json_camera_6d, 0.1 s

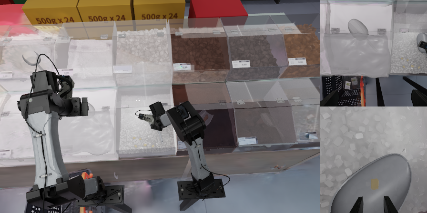R -27 92 1129, -21 10 97, 25 -95 16, 28. L -336 9 736, -4 8 100, 100 -6 5, 92. Camera 1064, -1 -55 -84
{"right": {"position": [-0.027, 0.092, 1.129], "rotation": [-0.945, -0.278, -0.175, 0.251, -0.955, 0.157], "gripper": 0.028}, "left": {"position": [-0.336, 0.009, 0.736], "rotation": [-0.065, -0.995, 0.073, 0.997, -0.061, 0.045], "gripper": 0.092}}

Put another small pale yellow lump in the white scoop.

{"right": {"position": [-0.057, 0.090, 1.093], "rotation": [-0.912, -0.396, -0.106, 0.366, -0.903, 0.224], "gripper": 0.028}, "left": {"position": [-0.336, 0.009, 0.736], "rotation": [-0.064, -0.995, 0.073, 0.997, -0.061, 0.045], "gripper": 0.092}}
